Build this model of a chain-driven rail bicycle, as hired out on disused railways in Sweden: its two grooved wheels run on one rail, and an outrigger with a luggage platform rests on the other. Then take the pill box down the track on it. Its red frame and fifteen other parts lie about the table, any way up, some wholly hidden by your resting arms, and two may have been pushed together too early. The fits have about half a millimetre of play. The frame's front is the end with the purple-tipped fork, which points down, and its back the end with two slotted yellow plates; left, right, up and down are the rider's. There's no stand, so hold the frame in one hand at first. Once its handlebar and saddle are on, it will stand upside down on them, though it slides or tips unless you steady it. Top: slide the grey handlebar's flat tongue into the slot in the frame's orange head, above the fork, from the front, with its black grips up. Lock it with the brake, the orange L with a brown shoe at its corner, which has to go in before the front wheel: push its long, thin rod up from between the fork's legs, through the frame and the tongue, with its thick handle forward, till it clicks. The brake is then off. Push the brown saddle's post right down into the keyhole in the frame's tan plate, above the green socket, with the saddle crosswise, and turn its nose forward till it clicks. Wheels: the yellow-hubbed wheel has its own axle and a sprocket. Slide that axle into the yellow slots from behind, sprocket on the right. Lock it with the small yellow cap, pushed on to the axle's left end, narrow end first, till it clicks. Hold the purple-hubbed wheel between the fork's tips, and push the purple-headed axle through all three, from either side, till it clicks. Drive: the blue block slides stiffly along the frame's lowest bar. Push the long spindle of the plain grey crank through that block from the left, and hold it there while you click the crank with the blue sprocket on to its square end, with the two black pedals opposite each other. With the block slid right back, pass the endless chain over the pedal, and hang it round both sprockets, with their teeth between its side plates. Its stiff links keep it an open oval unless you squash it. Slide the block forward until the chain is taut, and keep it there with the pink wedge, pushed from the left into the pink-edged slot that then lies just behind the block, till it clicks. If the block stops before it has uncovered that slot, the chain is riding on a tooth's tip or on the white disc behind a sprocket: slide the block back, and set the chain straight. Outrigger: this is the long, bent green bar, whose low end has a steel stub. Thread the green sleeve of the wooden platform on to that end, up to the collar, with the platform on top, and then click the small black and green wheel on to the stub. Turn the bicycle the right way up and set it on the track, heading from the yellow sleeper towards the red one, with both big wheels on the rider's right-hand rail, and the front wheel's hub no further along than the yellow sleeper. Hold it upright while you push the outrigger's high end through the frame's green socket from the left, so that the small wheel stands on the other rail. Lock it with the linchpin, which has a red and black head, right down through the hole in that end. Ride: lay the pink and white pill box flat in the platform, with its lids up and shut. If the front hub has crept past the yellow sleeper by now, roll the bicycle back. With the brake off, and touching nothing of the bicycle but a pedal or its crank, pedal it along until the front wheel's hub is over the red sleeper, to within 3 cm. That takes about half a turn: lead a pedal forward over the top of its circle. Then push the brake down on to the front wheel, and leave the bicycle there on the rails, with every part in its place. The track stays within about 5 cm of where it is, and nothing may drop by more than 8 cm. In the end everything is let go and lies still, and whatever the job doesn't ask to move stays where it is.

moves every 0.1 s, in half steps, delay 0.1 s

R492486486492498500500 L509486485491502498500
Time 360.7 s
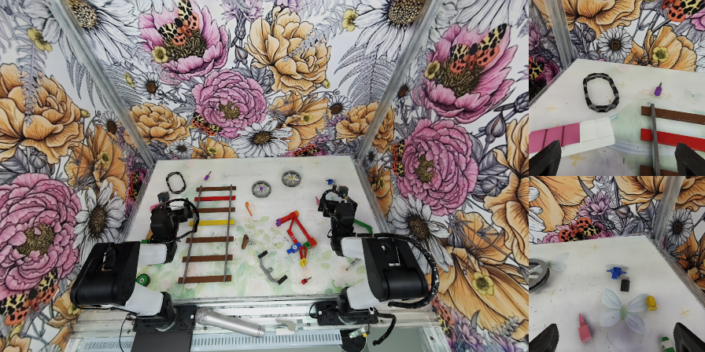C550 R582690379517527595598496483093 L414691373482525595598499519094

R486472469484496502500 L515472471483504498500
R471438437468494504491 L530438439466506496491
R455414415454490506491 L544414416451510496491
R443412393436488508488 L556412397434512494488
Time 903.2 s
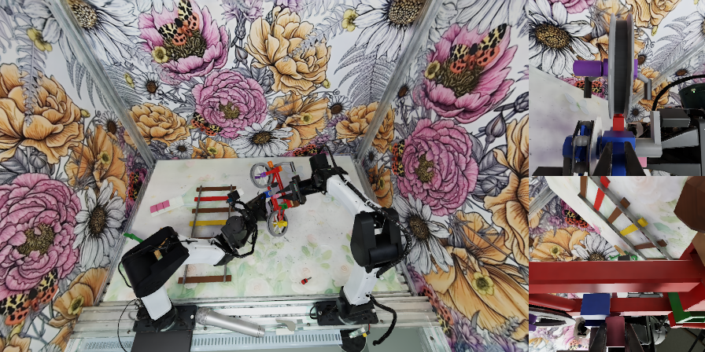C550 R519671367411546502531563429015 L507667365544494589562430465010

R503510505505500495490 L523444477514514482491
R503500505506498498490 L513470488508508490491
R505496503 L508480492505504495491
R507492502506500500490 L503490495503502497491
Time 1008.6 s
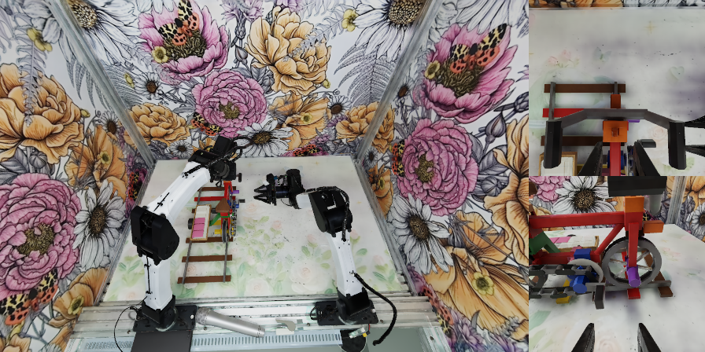C550 R495701389401512498498504600034 L467673393498585553600501501025

R498468494505496503500
R499484496
hold
R498506501
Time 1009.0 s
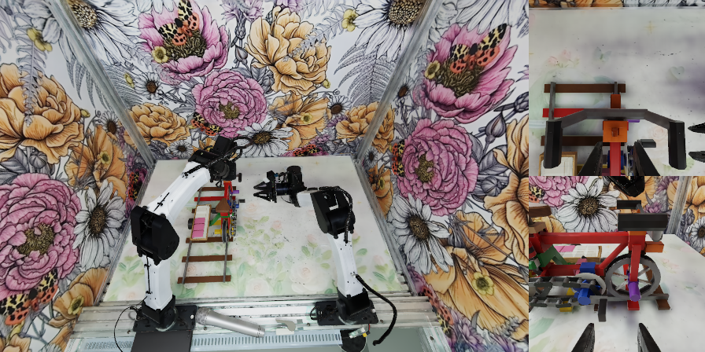C550 R495695388401510496496500600034 L467673393498585553600501501025

R498506501
R499506502
R501506502
R501506502
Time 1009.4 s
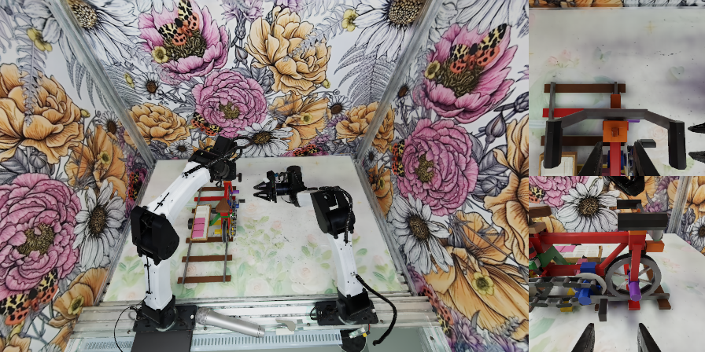C550 R495695388401510496496501600034 L467673393498585553600501501025

R500506500
R500506500
R500506500
R500506500
R500506500
R500506500
R500506500
R500506500
R500506500
R501506502
R500506500 L500504500498500501495
R500504500 L499508502498500501495
R500504500 L497514505499500502495
R500504500 L498516507
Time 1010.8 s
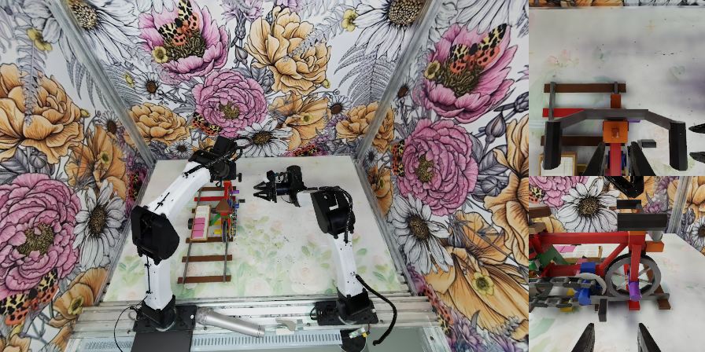C550 R495695388401510496496501600034 L467673394498585552600501501020

R500504500 L498516509
R500504500 L499516511
R501504502 L499514513
R500504500 L501508512
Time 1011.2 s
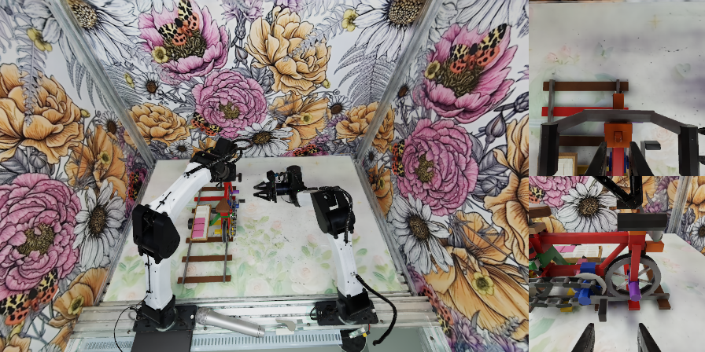C550 R495695388401510496496501600034 L466677394497586551600502502018

R500504500 L503502512
R500504500 L504498509
R501504502 L504498507
R500504500 L502498508
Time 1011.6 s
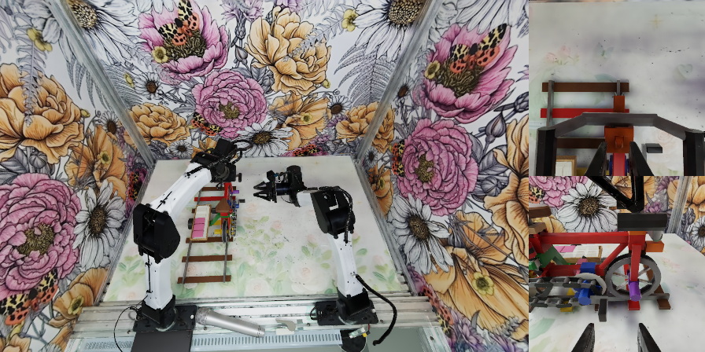C550 R495695388401510496496501600034 L466677394497586551600502502018

R500504500 L502498506
L502498506
L501498504
hold
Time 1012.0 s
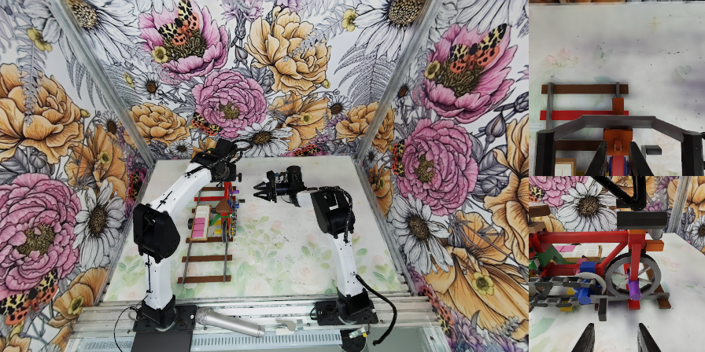C550 R495696388401511496496501600034 L467677395498585552600502501018

hold
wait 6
L500498500500498500491
L500498500500498500491
hold
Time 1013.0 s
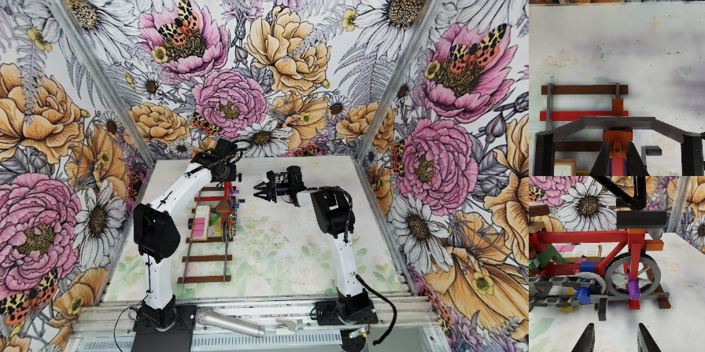C550 R495696388401511496497501600034 L467678395497585552600502501012

hold
L500496500
L500496500
L500496500
L500496500
L500496500
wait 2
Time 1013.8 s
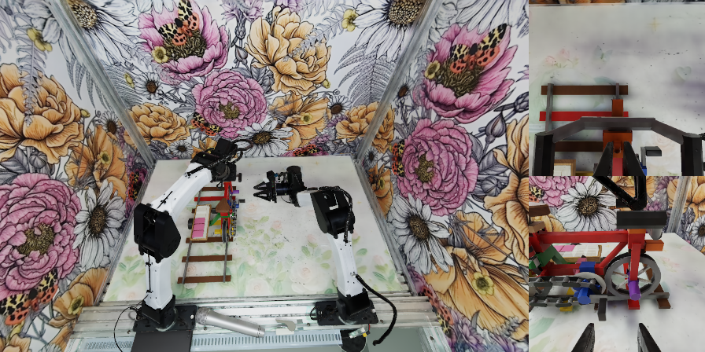C550 R495696388401511496497501600034 L467677395497585552600502501009

L499500498498500501491
L500500500500500500491
hold
hold
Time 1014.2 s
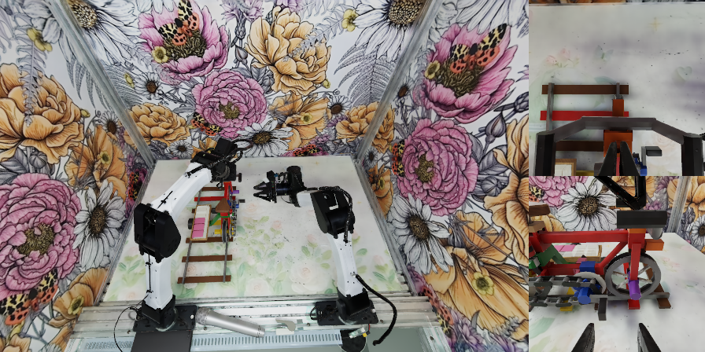C550 R495696388401511496497501600034 L467677395497586552600502502004

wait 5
L499512496496500501497
L500526492492502502497
L498538486488502503497
L497550482485502506498
L496560478481502507497
L495568472479502507497
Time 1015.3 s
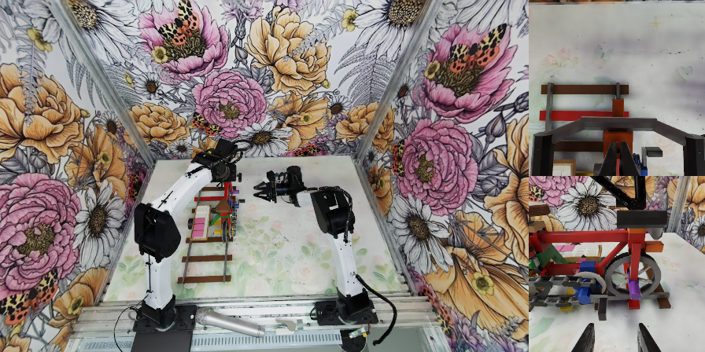C550 R495696388401511496497501600034 L467678395497586552600503502004

L493566475479502507498
L492560475479502506498
L491560471479502506498
L492560471479502506498
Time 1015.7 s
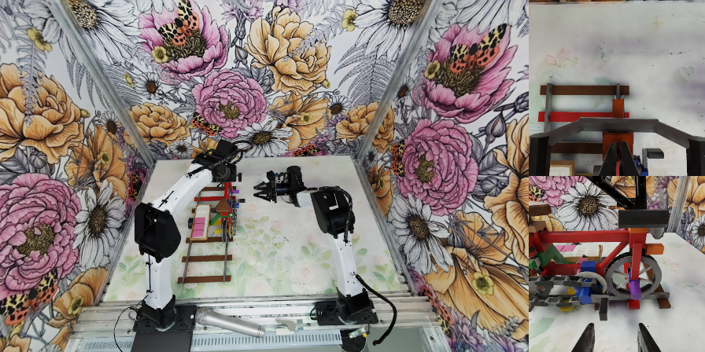C550 R495696388401511496497501600034 L467679396497585552600503502004

L494560470477502506498
L494560470477502506498
L494560470477502506498
L494560470477502506498
L494560470477502506498
L494560470477502506498
L494558470477502506498
L494558470477502506498
L496548476481502505498
L497536482486502504498
L496526486488502503498
L498518492492500502498
L500510494496500501498
L501504498498500501498
L499504498498500501514
L498504499498500501509
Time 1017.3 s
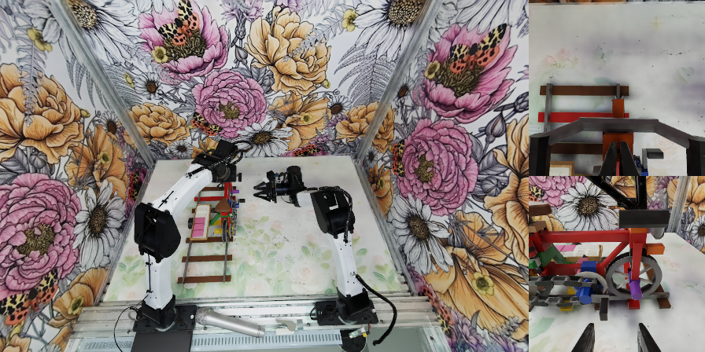C550 R495696388401511496497501600034 L467679396497585552600503502005

L499504498498500501505
L499504498
L501504498
L499504498
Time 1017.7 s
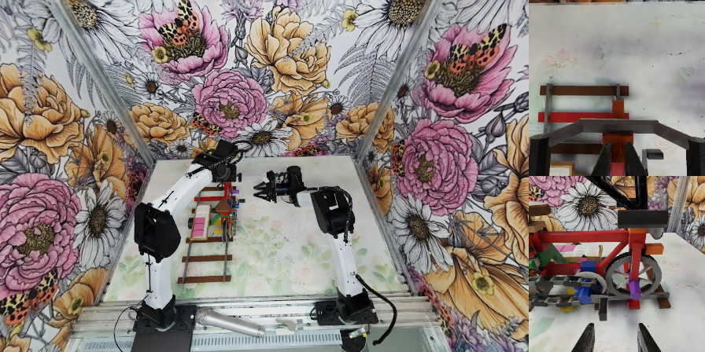C550 R495696388401511496497501600034 L467679396497585552600503502012

L499504498
hold
L499502498
L501498498
L501496498
L502494499
L501492502
L501492502
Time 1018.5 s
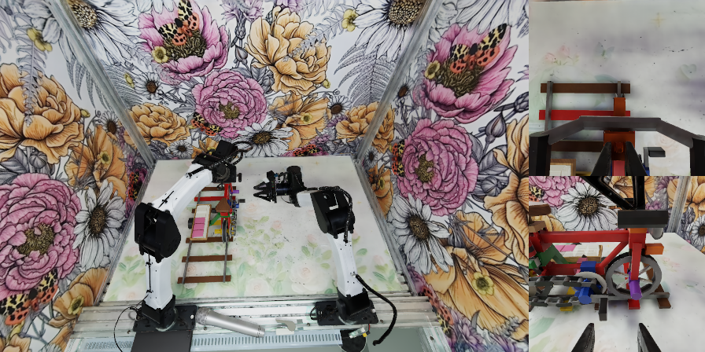C550 R495696388401511496497501600034 L466680395496586551600503502012

L501492502
L501492502
L501494502
L501494502
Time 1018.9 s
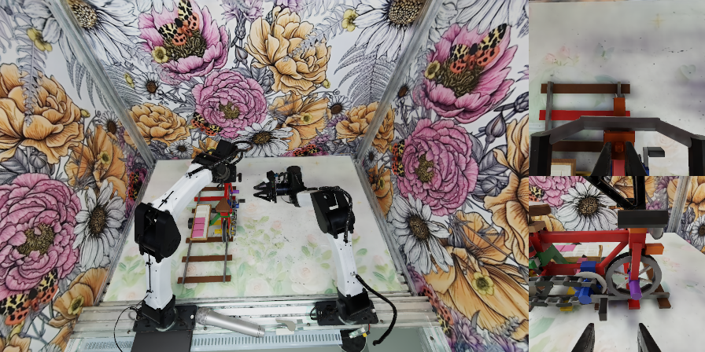C550 R495696388401511496497501600034 L466679395496586551600503502012

hold
hold
hold
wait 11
L502502499500500500494
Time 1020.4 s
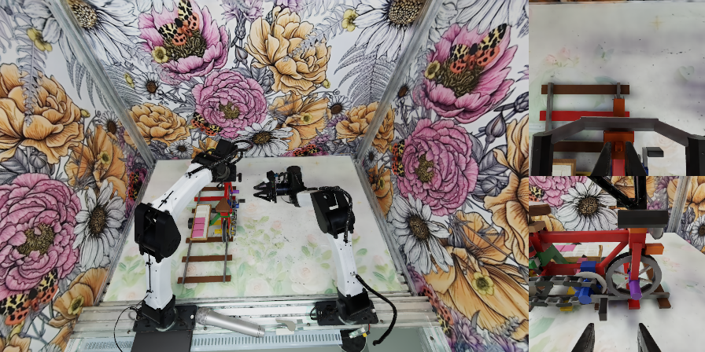C550 R495696388401511496497501600034 L466679395497586552600503502012

L502502499500500500494
hold
hold
hold
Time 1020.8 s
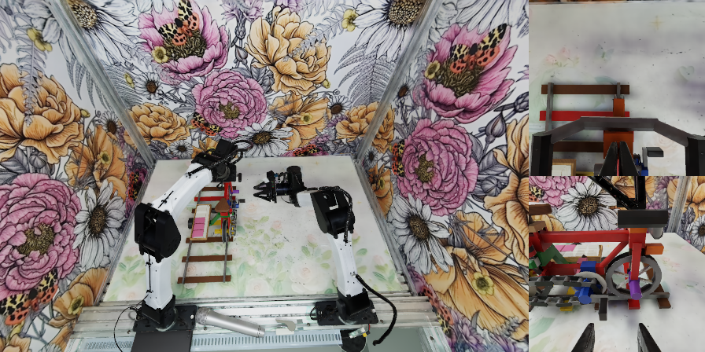C550 R495696388401511496497501600034 L466679395497586552600503502003

hold
L500500500500500500496
hold
L498504499
L499504498
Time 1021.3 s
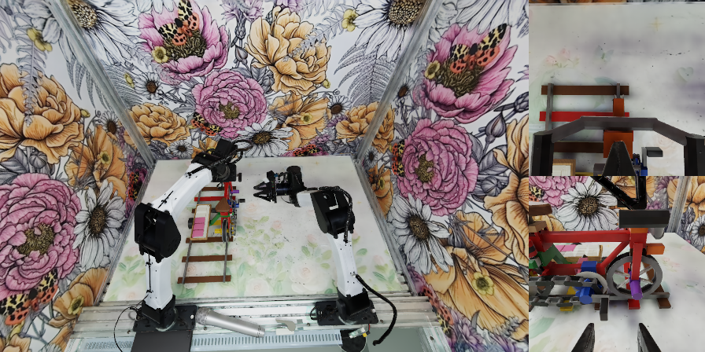C550 R495696388401511496497501600034 L466678396497585552600503502000

L499504498
L500500500
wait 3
L501508498
L500516494496500501500
L500524492492500502500
L497532488490500503500
L497532488490500503500
L497532488490502503500
L497530488490502503500
L497530488490502503500
L499530488490502503500
L499530488490502503500
L499530488490502503500
L497530488490500503500
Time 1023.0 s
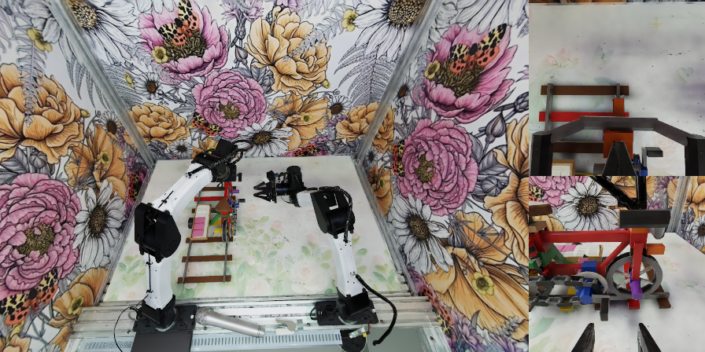C550 R495696388401511496497501600034 L467678396497585552600503502000

L496530486488500503500
L496530486488500503500
L496530486488502503500
L496530486488502503500
L499522490492502502500
L500514494494500502500
L501510496496500501514
L499504498500500500510
L500502500500500500511
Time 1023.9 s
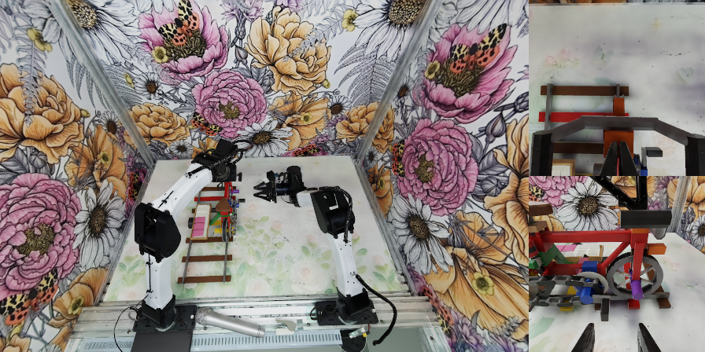C550 R495696388401511496497501600034 L467679396497585552600503502007

L501496502
L502482501
L502476499
L497458488504500499509
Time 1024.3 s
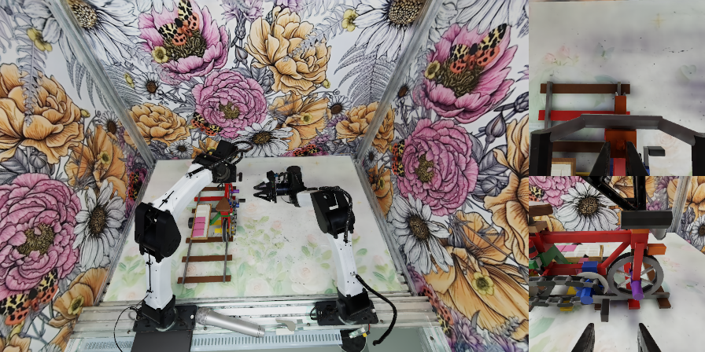C550 R495696388401511496497501600034 L466680395496586551600503502013

L493440479504500499509
L481422457504500499521
L469404436505500497517
L460386419509500496525
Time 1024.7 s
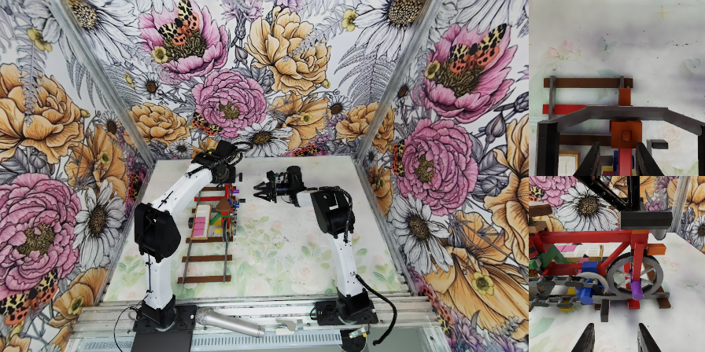C550 R495696388401511496497501600034 L465679392495588548600505502033

L457378412511500495517
L464392427511500495515
L470418442509500496507
L480450464506500498500
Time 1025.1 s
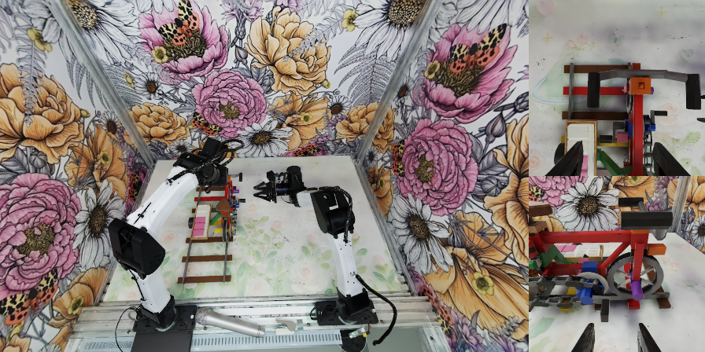C550 R495696388401511496497501600034 L460665380496586550600503502058

L486468479
L491470490506500498500
L492468492508500498500
L492468494508500498500
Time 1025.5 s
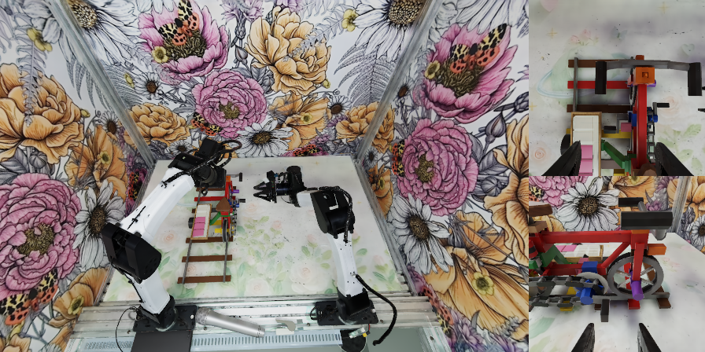C550 R495696388401511496497501600034 L459664378496587549600504502060

L493468496508500498500
L495472497508500498500
L498482499
L501492502
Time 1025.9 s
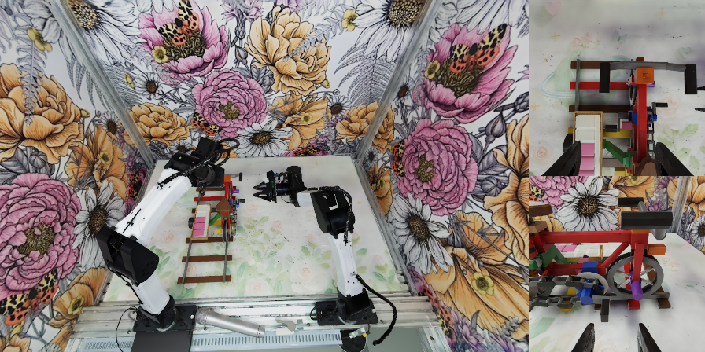C550 R495696388401511496497501600034 L458661377497586551600503502060

L501500504
L501502504
hold
hold
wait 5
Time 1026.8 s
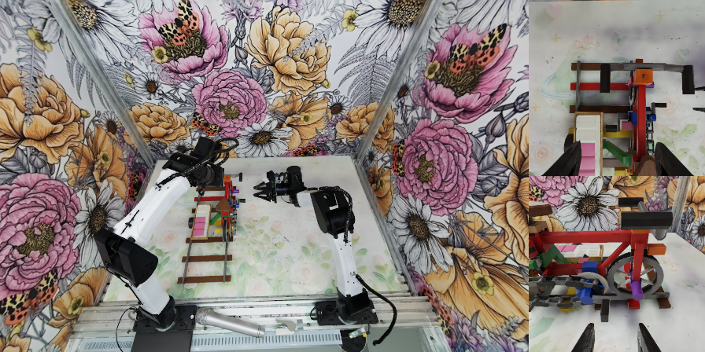C550 R495696388401511496497501600034 L458660377497585552600502502060

hold
hold
hold
hold
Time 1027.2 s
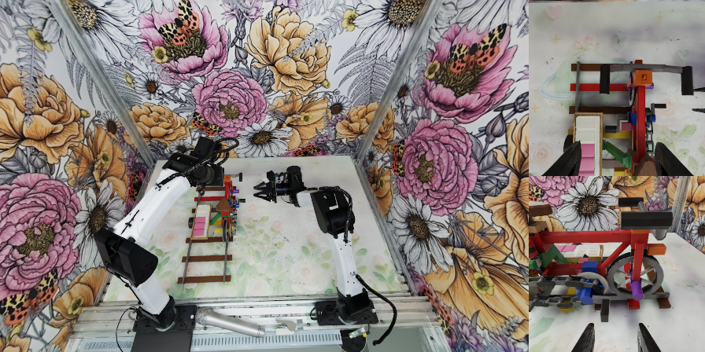C550 R495696388401511496497501600034 L458660377497585552600502502060

hold
hold
hold
hold
